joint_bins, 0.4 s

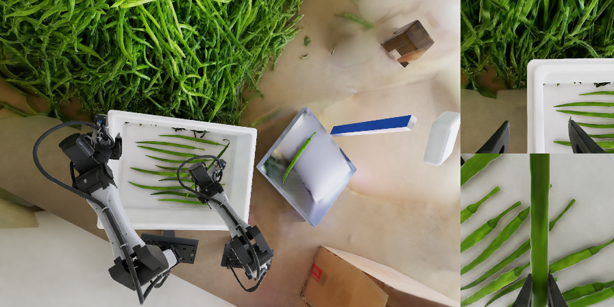R joints 43 131 74 -29 9 72, 308 86 103, 16 -5 -99, -49 -87 -3, 14. L joints 43 116 88 -34 21 32, 396 462 284, 56 5 -83, 11 -99 1, 59. Camera 406 290 1189, 2 -27 -96, 21 -94 27

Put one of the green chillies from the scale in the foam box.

128 135 127 135 128 128 35 128 128 128 128 128 128 161
